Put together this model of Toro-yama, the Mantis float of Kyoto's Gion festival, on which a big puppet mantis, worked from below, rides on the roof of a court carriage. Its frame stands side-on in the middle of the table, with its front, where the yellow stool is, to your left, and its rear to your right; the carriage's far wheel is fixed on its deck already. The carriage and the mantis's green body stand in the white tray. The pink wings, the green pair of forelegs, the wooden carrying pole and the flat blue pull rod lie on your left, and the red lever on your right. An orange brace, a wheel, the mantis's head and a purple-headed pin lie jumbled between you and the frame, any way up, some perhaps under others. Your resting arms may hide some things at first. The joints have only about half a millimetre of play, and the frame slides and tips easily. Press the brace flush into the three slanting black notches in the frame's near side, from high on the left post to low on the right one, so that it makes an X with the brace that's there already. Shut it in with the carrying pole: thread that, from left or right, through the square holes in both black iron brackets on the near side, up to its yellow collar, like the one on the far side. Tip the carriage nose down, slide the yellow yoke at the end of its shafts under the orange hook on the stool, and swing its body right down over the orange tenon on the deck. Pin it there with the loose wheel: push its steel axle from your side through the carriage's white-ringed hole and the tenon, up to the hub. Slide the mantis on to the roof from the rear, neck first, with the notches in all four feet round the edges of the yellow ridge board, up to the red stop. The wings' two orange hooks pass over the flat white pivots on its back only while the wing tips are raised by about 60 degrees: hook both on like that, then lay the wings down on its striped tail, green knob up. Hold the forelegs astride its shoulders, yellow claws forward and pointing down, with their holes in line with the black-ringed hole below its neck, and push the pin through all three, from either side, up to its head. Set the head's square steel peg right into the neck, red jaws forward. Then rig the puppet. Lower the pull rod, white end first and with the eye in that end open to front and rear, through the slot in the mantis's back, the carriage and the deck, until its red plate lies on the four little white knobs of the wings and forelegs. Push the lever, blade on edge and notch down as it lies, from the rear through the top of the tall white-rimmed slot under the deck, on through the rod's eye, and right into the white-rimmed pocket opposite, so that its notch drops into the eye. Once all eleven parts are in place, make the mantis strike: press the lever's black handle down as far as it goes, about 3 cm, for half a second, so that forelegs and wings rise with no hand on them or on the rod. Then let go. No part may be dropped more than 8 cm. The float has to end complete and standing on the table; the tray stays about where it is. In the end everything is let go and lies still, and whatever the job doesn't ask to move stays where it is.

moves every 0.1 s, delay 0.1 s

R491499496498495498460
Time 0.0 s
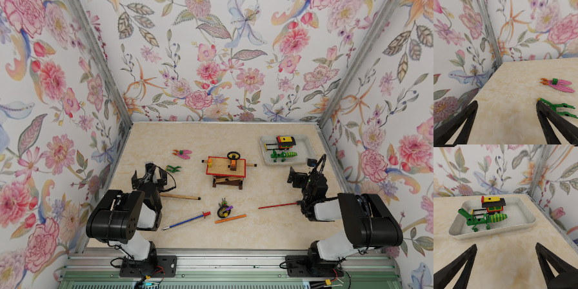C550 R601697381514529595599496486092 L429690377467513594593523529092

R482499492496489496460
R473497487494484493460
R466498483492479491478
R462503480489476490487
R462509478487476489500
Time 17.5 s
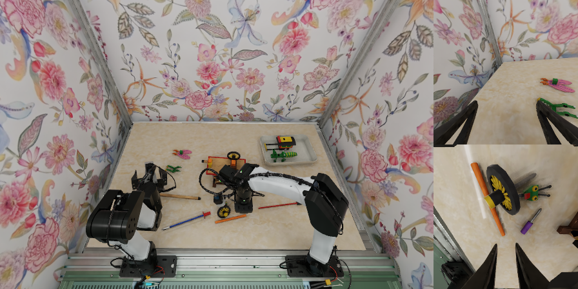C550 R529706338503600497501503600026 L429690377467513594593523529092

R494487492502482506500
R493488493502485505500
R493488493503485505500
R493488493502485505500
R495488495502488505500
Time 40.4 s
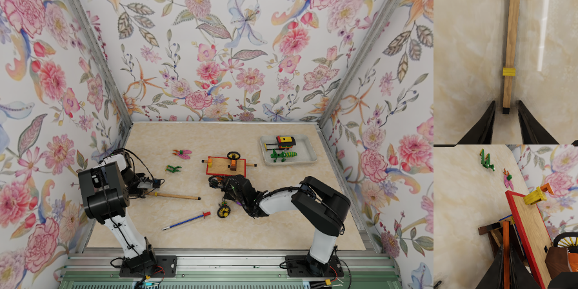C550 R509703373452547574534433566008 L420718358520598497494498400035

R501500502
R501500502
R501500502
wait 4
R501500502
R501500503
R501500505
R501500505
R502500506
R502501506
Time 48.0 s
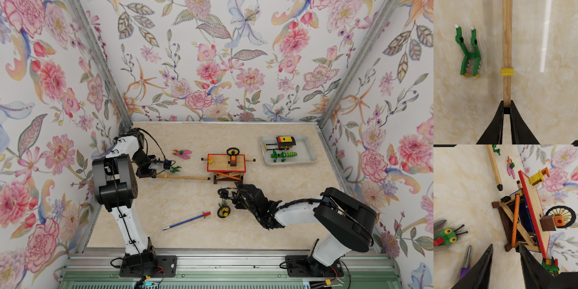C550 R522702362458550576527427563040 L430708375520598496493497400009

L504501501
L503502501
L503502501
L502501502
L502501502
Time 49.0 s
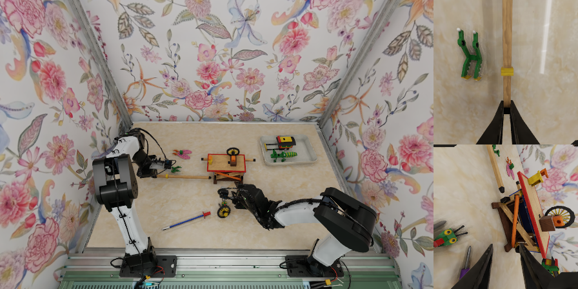C550 R522702363458549576528427562040 L431708375521598496494498400009

hold
R500500502498504503466
R500500504496509506466
R499500506493514510483
R499500508491518513500
R498501509490520514500
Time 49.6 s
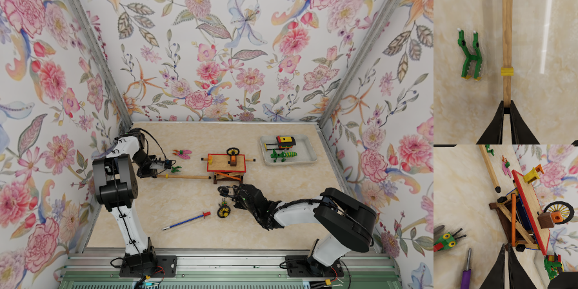C550 R522701363460548578537431562003 L431708375521598496494498400009

R500505508490521514500
R502508507490521514500
R504508507490522514500
R504506508491523514500
R503504508492523515500
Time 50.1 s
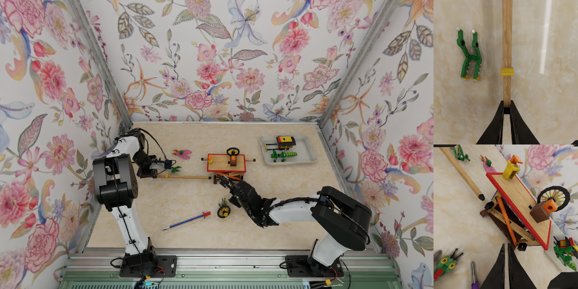C550 R521700365469548582564447555003 L431708375521598496494497400009

R503504507493523515500
R504505506493523514500
R504505505494523514500
R504504505495523515500
R505504505496522515500
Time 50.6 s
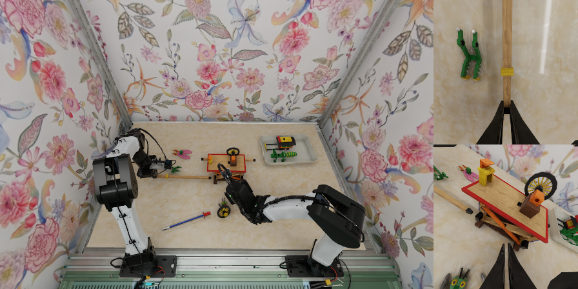C550 R520698367480548585586467539003 L431708375521598496494497400009

R506503505497522515500
R505509505498522515500
R504515505498523515500
R504525505499521513500
R504529505500518511500
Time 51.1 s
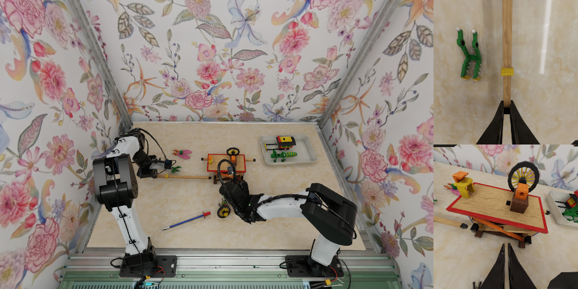C550 R520699368491547588598488516003 L431708375521598496494497400009

R505528504501515509500
R503517504502511507500
R502509509502508505500
R502505512502506503500
R503506514501505501500
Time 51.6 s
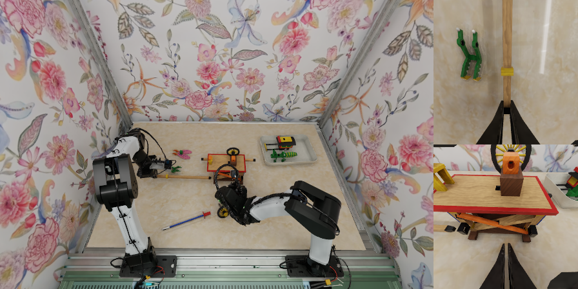C550 R521707368498546589600499503003 L431708375521598496494497400009

R503506513501505500500
R504505514501504499500
R504505515500504498500
R504505515500503498500
R504504516500502497500
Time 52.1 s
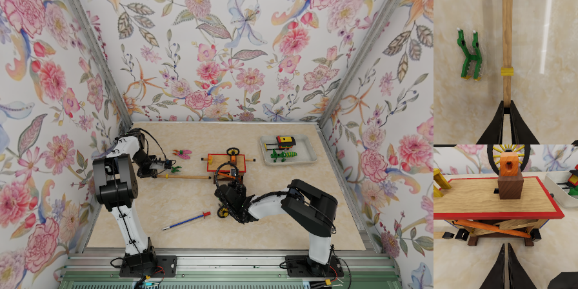C550 R520708371499545589600502501003 L431708375521598496494498400009

R504506512500502497500
R503507509499501496500
R501507506499500496500
R502506505499500496500
R502506505499500496500
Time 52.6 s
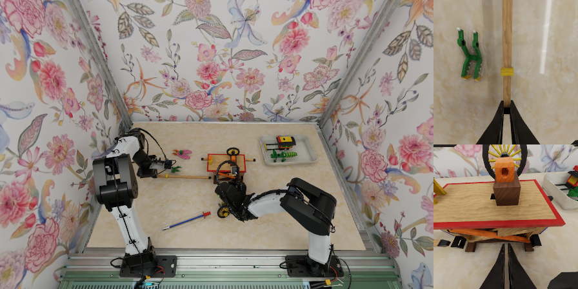C550 R521707373500544590600502499003 L431708375521598496494498400009

R502507505499500496500
R502506505499500497500
R502504503
hold
hold
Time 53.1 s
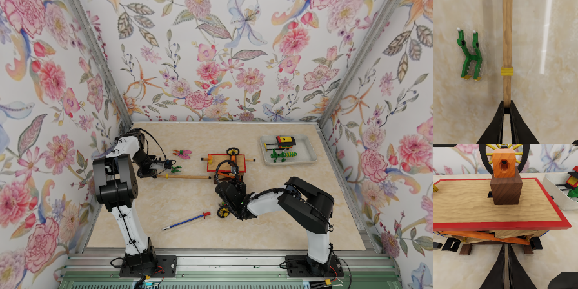C550 R522709374501545589600499499003 L431708375521598496494498400009

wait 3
R499500502
R500500504
R500500505
R501501506500500499500
R500501505
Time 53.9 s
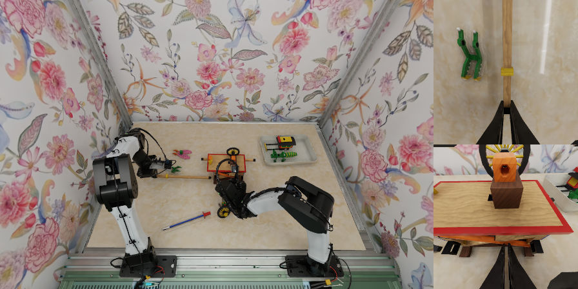C550 R522708375501545589600499499003 L431708375521598496494498400009

R500501506
R500501505
R500500500
hold
hold
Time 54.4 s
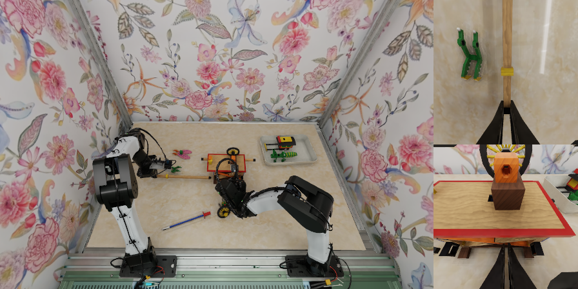C550 R522708376501545589600498499003 L431708375521598496494498400009

hold
R499495489
R498490479
R500484470500495502500
R501477464500490503500
R504472464501484505538
R500472468501480506538
R496476471501478506521
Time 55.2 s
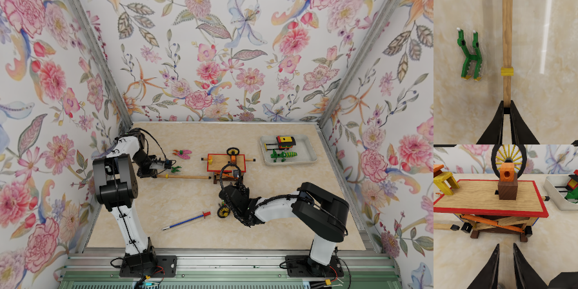C550 R523704366492546589600500509029 L431708375521598496494498400009

R492478473501478506500
R490484480501484505500
R491489487501489504500
R492494491501493502500
R496496493501495501500
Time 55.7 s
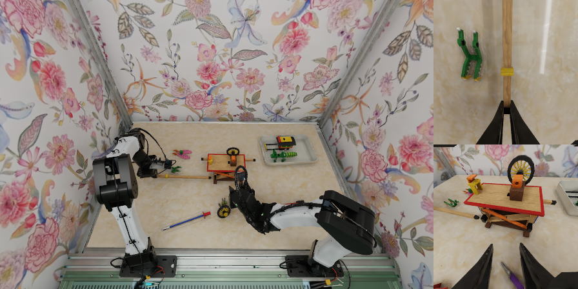C550 R522699360474545586596506527040 L431708375521598496494498400009

R498496494501497501500
R498496494501497502500
R499495495
R499495497
R499496499
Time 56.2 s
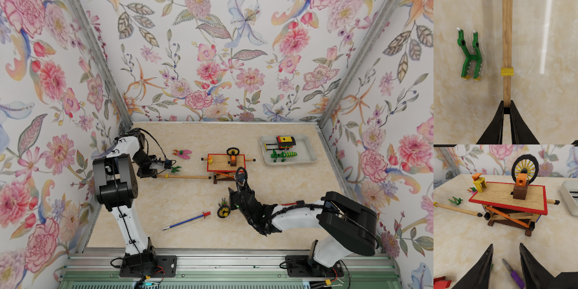C550 R521698359470544585595506530040 L431708375521598496494498400009

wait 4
L501500500
L503500500
L504500499
L506500499500499500491
L507500499
L507500498
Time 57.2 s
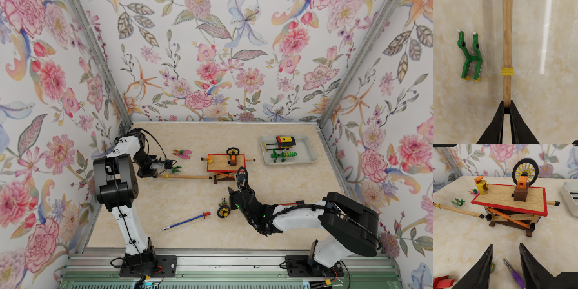C550 R521697358470543585595507530040 L432708375521598496494497400009

L507500498501498500491
L507500498
L506500497
L504498497
L503497498
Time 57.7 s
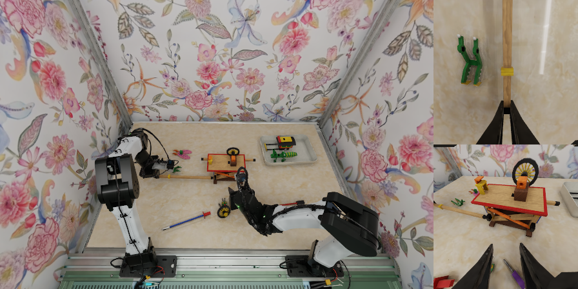C550 R521697358470543585595507530040 L434709375521598496494497400009

L502496498
L502496498
L502496498
L502495500
L501495501
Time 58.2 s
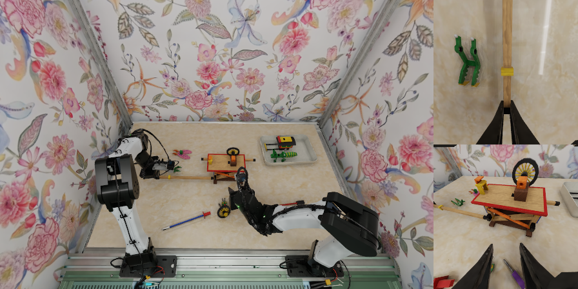C550 R521697358470543585595507530040 L434709375521598496495497400009

L501498501
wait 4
L501500500
L502500500
L504500500
L504500500
L505500500
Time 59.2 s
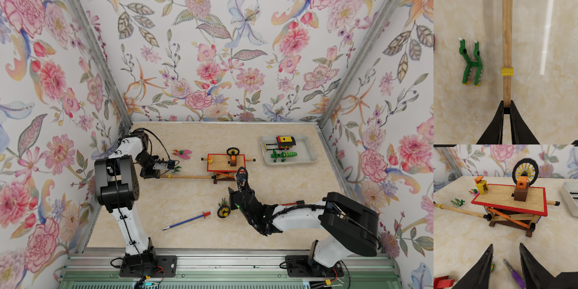C550 R521697358470543585595507530040 L435708375521598497495498400009

L504500500
L503500500
hold
hold
hold
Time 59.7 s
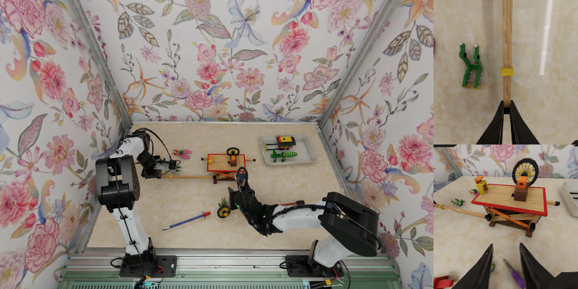C550 R521697358470543585595507530040 L436708375521598497495498400009

hold
L502500500500500500508
L504500500
L507500500
L508500500501500501500
L506500500
L505499500
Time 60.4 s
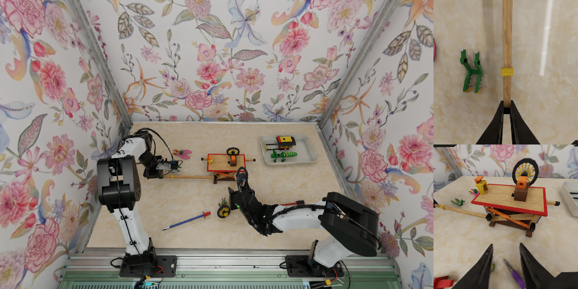C550 R521697358470543585595507530040 L439708375521598497495498400010

L505499500
L506500500
L507500500
L507500500
L505500500
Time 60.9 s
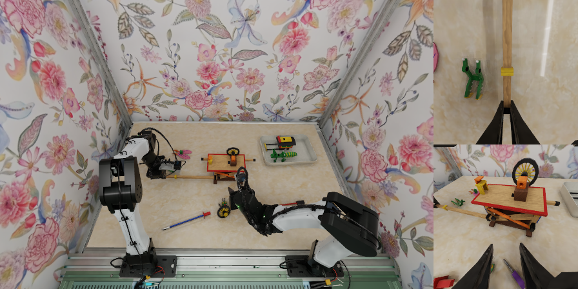C550 R521697358470543585595507530040 L442708375521598498495499400010

L505499500
L506499500
L507499500
L507500500
L507500500
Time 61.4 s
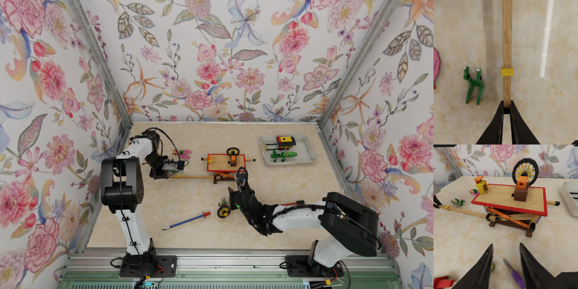C550 R521697358470543585595507530040 L445708374521598498495499400010

L505500500
L506500500
L506500500
L507500500
L507500501
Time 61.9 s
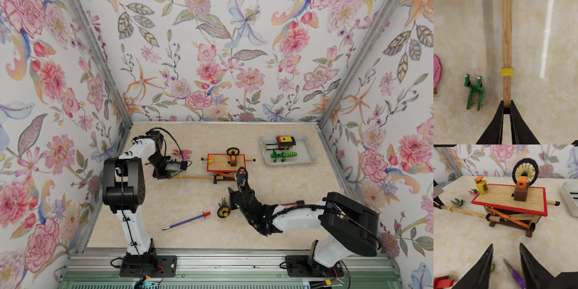C550 R521697358470543585595507530040 L448708374521598498495499400010

L507499501
L505499501
L506499500
L506499501
L507500501
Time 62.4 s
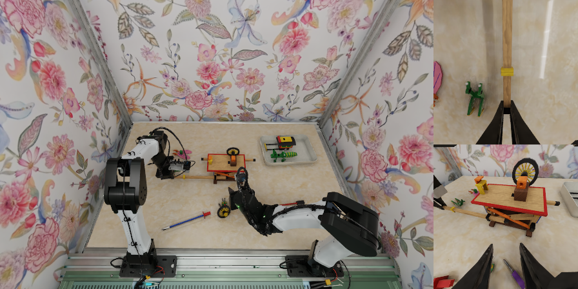C550 R521697358470543585595507530040 L452708374521598498495499400010

L507500501
L507500501
L505500500
L505500500
L506500500
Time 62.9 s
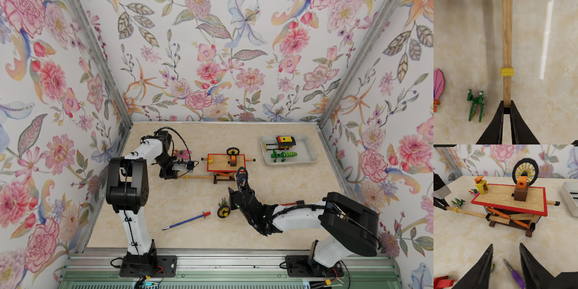C550 R521697358470543585595507530040 L455708374521598498495499400010

L507500501
L508499501
L507499501
L505499501
L505499501
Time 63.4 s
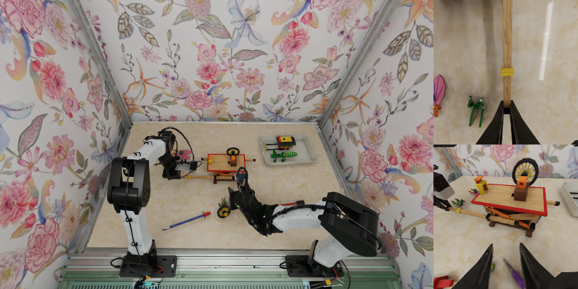C550 R521697358470543585595507530040 L459708374521598498495499400010

L506499501
L507500501
L508500502
L506499502
L505500501
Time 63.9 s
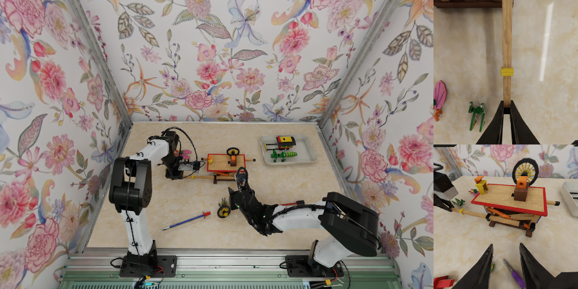C550 R521697358470543585595507530040 L462708374521598498495499400010

L504499502
L504500502
L504499502
L504500502
L505500502
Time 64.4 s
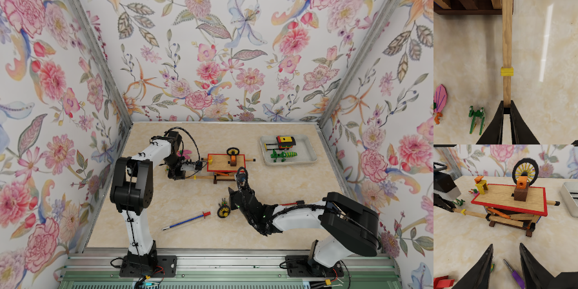C550 R521697358470543585595507530040 L464708373521598498496499400010

L503500502
L501499502
L499499502
L499500502
L499500502
L499500502
L499500502
L499500502
L499499502
L499499502
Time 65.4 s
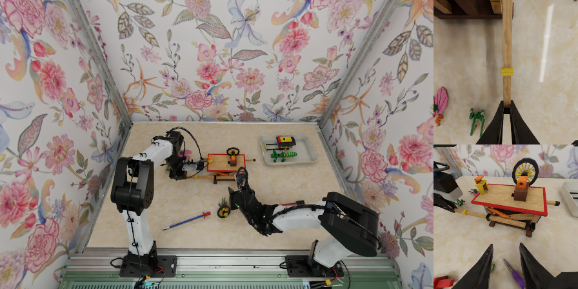C550 R521697358470543585595507530040 L466708374521598498496499400010

L499500502
L499501501
hold
L499502501
hold
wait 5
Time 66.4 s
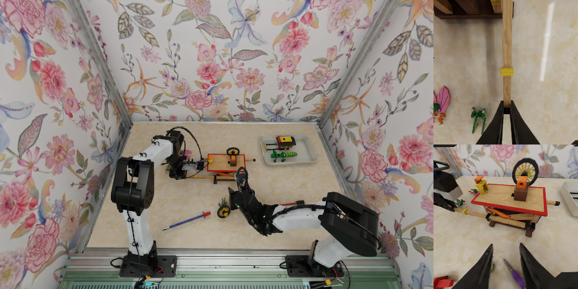C550 R521697358470543585595507530040 L465708374520598498495499400010

hold
L502501500
L503501500
L504501500
L504501500
L505501500
L506501500
L505501500
L504501500
L503501500
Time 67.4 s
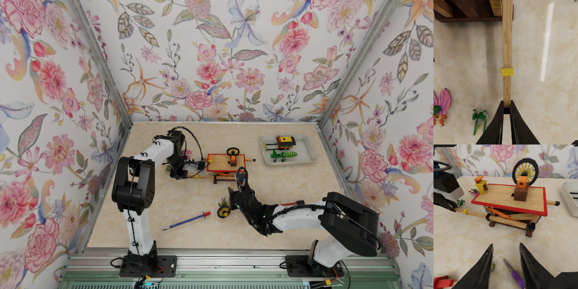C550 R521697358470543585595507530040 L466708374520598498494500400010

L503501500
L502501499
L502501499
hold
hold
hold
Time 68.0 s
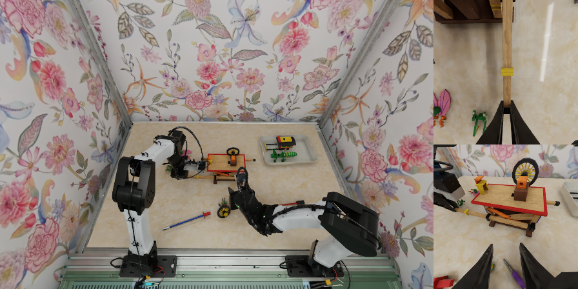C550 R521697358470543585595507530040 L467708374520598498495499400010

hold
hold
L502501500
L505501500
L507500500
L509500501
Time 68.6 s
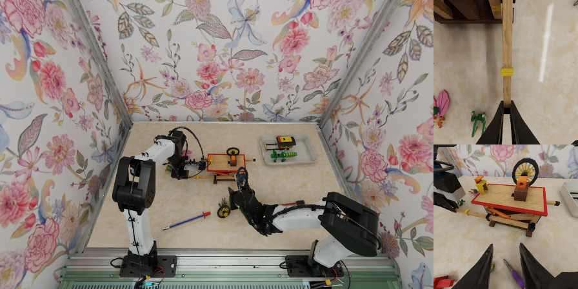C550 R521697358470543585595507530040 L468708374520598497496498400010

L510500501
L511499502
L510499501
L511499501
L511499501
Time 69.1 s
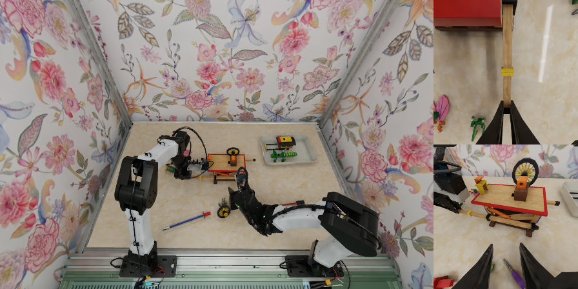C550 R521697358470543585595507530040 L471708373520598497496498400010

L512499502
L512499502
L512499502
L510499501
L511499502
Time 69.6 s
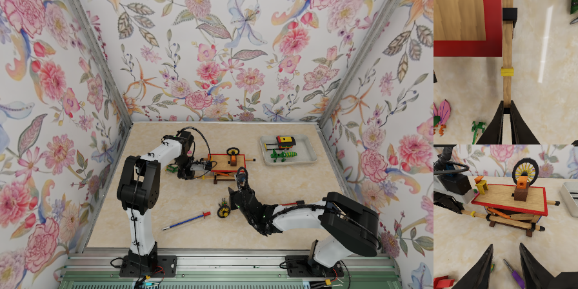C550 R521697358470543585595507530040 L474708373519598497496498400010

L511499502
L512500502
L513500501
L513499502
L512499502
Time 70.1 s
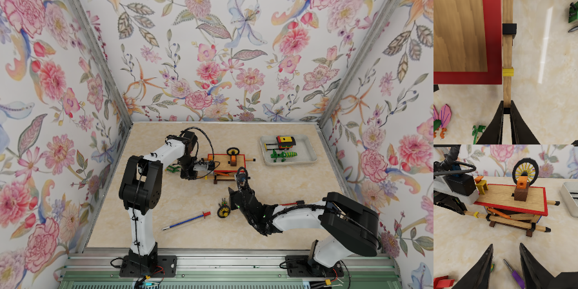C550 R521697358470543585595507530040 L477708373519598497496498400010

L512500502
L512500502
L512499502
L514499502
L512500502
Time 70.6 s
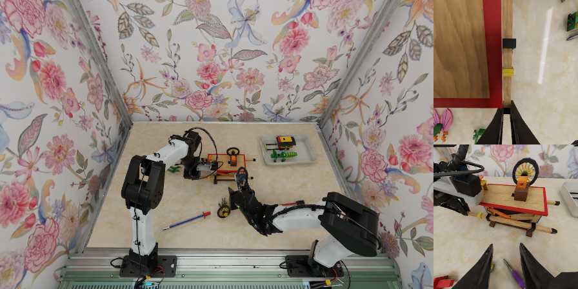C550 R521697358470543585595507530040 L481708373519598497496498400010

L511500502
L511500502
L511500502
L512500502
L500500500500500500500
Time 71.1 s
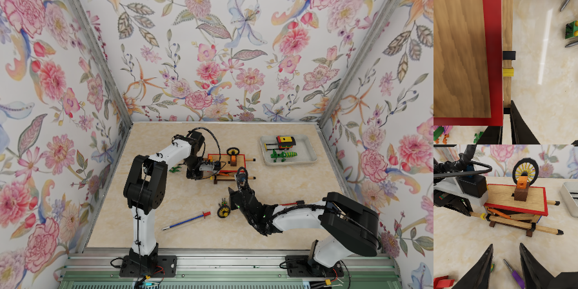C550 R521697358470543585595507530040 L483708373519598497496498400010

L500500500
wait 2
L502500500
L505500501
L508500501501500500500
L511500501502501501500
L509500501
L507500502
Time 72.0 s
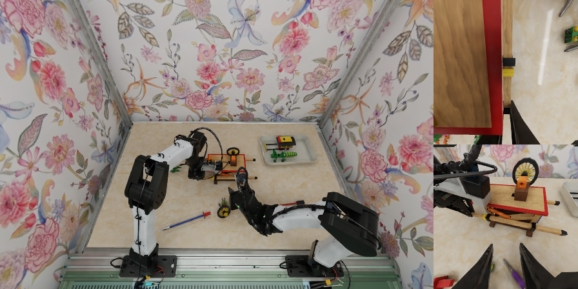C550 R521697358470543585595507530040 L485708373518598498497498400010

L503500502
L503500502
L503500502
L503500502
L503500502
L503500502
L503500502
L503500502
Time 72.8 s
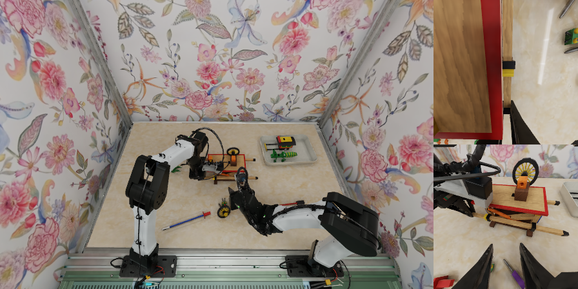C550 R521697358470543585595507530040 L486708373517598498497498400010

L503500502
L503500502
L503500502
L502500501500500499515
L500500501500500499515
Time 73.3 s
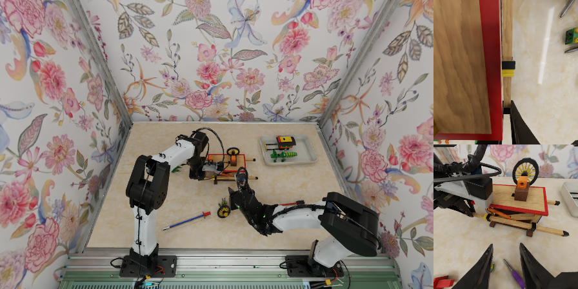C550 R521697358470543585595507530040 L486708373517599498496499400012

L499499500500500499509
L495498499
L495498499
L495498499
L491486500
L488475501500498500500
R509494511499502498540 L487466496501496497500
R518488521498503497540 L485461490503493495500
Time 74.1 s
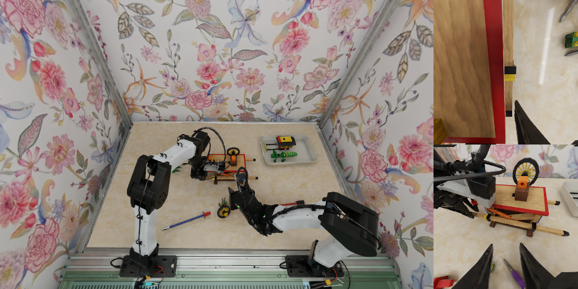C550 R521698358470544585595507530049 L488707374518598499495500400023

R519484524498503497532 L483464486503492495500
R521474527498503498512 L482469480504490493516
R520471524498501498506 L483476477503488491516
R524471525497500497500 L483482475504486490510
R517479517497499497500 L487484485504489492500
